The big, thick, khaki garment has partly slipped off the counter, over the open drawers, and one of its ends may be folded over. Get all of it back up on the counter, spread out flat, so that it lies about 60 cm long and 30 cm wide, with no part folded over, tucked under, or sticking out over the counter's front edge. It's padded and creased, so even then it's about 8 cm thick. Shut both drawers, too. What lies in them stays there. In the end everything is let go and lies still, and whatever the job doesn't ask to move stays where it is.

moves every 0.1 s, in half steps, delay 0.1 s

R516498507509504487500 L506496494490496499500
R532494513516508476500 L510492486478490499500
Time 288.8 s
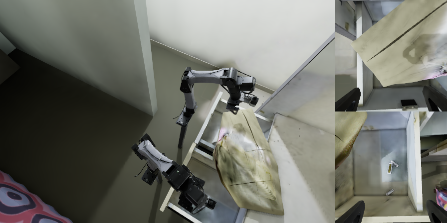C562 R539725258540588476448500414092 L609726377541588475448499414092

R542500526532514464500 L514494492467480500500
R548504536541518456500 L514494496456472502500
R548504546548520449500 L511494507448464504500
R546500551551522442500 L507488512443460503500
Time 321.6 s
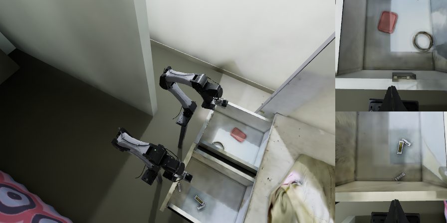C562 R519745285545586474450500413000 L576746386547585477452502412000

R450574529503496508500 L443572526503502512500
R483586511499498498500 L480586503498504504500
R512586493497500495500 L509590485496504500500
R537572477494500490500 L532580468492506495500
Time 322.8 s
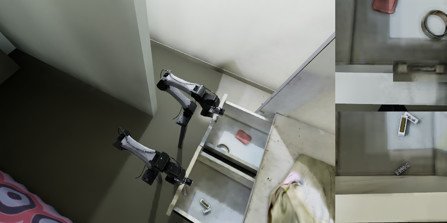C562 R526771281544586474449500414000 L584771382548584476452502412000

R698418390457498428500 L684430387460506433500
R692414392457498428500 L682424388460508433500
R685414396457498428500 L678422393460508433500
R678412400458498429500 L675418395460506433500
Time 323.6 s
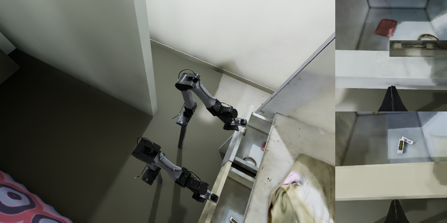C562 R570776255569560459448501414000 L627774357573557462453502412000

R629406431468498449500 L617432431474506455500
R619414437471498454500 L607438438477506460500
R602422448475498464500 L592444447483506468500
R590430455478498469500 L579452453486506474500
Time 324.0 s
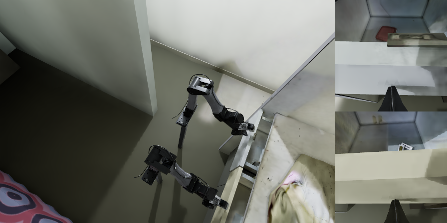C562 R581776249574551456448501414000 L638774351577549460453501412000

R578434463481498474500 L571456458489506479500
R572438464483498477500 L565460461490506480500
R565442469486498481500 L559464466492506484500
R560446472486498481500 L553466467493506485500
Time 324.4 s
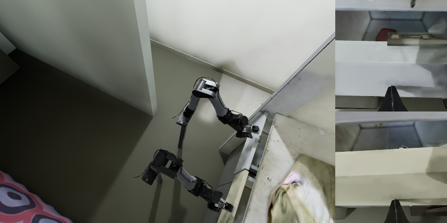C562 R589776244575548455448501414000 L645774347578546459453501412000

R557446474487498482500 L549466469493506485500
R557446474487498482500 L549466469493506485500
R557444474487498482500 L549466469493506485500
R557442474486498481500 L550464471492506484500
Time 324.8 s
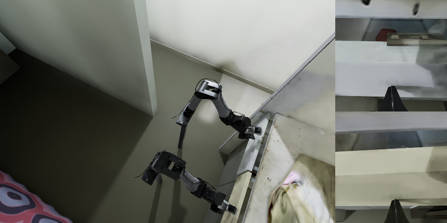C562 R592775243576548455448501414000 L648774345579546459453501412000

R550442478487498482500 L543464475492506484500
R543442482487498482500 L537466477493506485500
R540444484487498482500 L532466480493506485500
R538444486487498482500 L532466480493506485500
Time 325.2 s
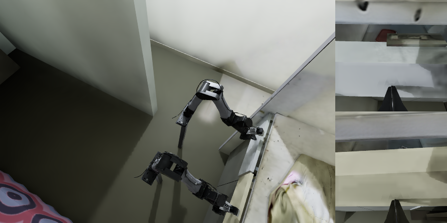C562 R593775242576547455448501414000 L650774344579546459453501412000

R538444486487498482500 L532466480493506485500
R538444486487498482500 L532466480493506485500
R534446486487498482500 L527466483493506485500
R530448488487498482500 L520468487493506485500
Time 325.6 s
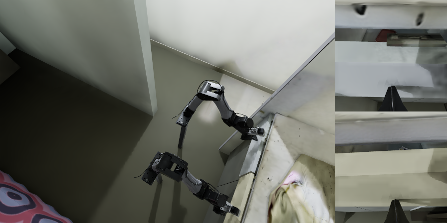C562 R594775241576547455449501414000 L652774343579545458453501412000

R527452490488498484500 L512474493495504489500
R522458493489498486500 L512474493495502489500
R519462493490498488500 L512474493495502489500
R519462493492498486500 L512476493495502489500
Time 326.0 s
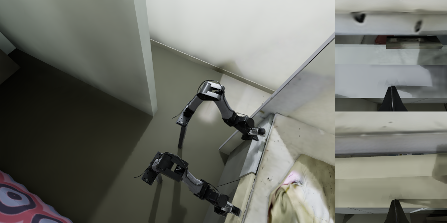C562 R596773240577545455449500414000 L653773342579544457451501413000

R509460499492498486514 L499476498494502490514
R499458506492498486508 L489474505494502490508
R463470523496500493518 L453486523499502498518
R424482536498502501511 L417498540503502505511
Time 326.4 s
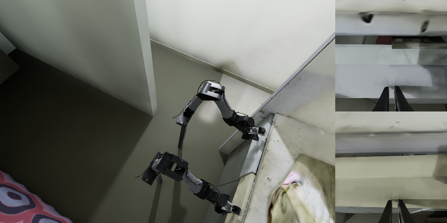C562 R596773242578545456450500413012 L653773343579543457452501412011

R395484554508502516530 L387500557513502520530
R383496562517502532523 L377510563521502537523
R383494562523500540535 L378508562526502545535
R375506564526502550525 L373516565530502552524
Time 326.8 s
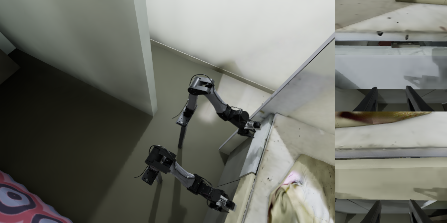C562 R585759248579543455450500413054 L641760350579543456452501413054

R383510559525502548532 L382512560528502549531
R400500551522502543520 L397496550524502542520
R429488533514502526516 L425490535517502527516
R452482521507502515507 L448492523511502517507
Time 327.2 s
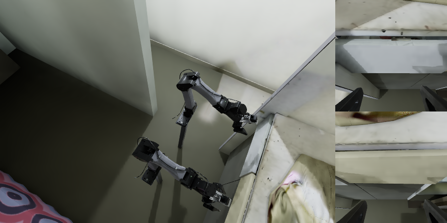C562 R575752254574553458451500413087 L632752355575551459452501413086

R464504513506502513500 L460516516511502517500
R469520510507502515500 L466530514511502517500
R470526509507502515500 L468532513510502515500
R472524508507502515500 L468532513510502515500
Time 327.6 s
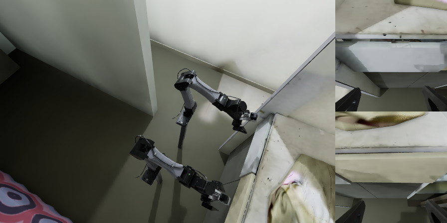C562 R573748255574553459451500413091 L630749356575553459451501413091

R472522508506502513500 L469532510508502514500
R475520509505502511500 L469530510508502514500
R476518508505502511500 L471528511507500512500
R480516506504502507500 L476528508507500512500
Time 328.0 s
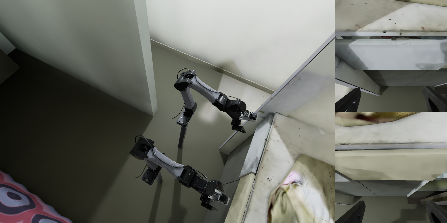C562 R572749256572556459451500413091 L628749357574554460451501413091

R485516502504502507500 L483528506506500510500
R491514501 L490526506505500508500
R496512500 L494520506503498505500
R497510499 L498514504
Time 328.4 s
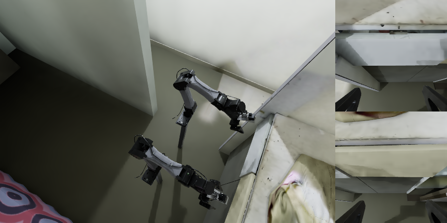C562 R571750256571558460451500413091 L626751357571558460451501413091

R499508498 L499506503
R499506498
R499506498
R499506498
R499506498
R499506498
R500506500
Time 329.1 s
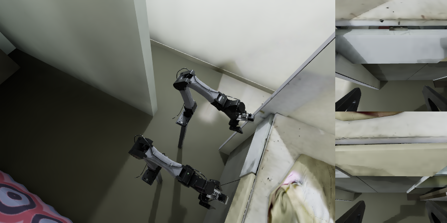C562 R570750257571558460451500413091 L626753357570559461450501413091

hold
hold
hold
hold
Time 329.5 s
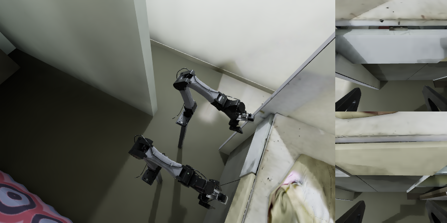C562 R570751257571559460451500413091 L626753357570559461450501413091

hold
hold
hold
hold
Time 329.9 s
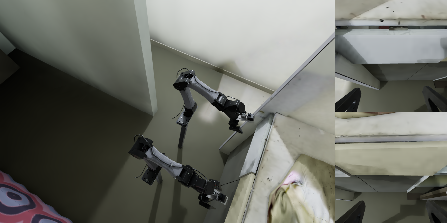C562 R570751257570559460451500413091 L626753357570559461450501413091

hold
hold
hold
hold
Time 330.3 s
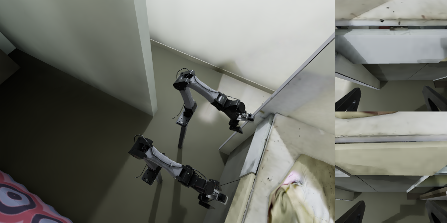C562 R570751257570559460451500413091 L626753358571559461451501413091

hold
hold
hold
hold
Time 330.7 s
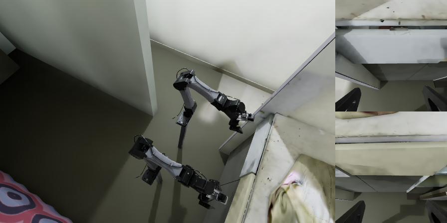C562 R570751257571559460451500413091 L626753358571559461451501413091

done
